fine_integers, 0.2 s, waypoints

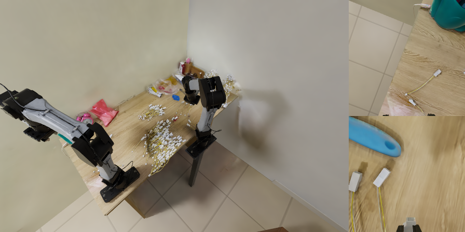R 283 -370 76, 19 -38 -90, -85 -52 4, 9. L 214 424 296, 27 22 -94, 63 -78 0, 34. Camera -354 126 829, 59 -31 -75, -47 -88 0
28349,-36971,7575,24906,-13797,5261,900,21372,42408,29563,-28072,-9915,-5116,3361

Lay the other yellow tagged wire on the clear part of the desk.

28298,-29504,11578,26781,-10754,6842,33,21395,42429,29563,-28067,-9912,-5129,3298
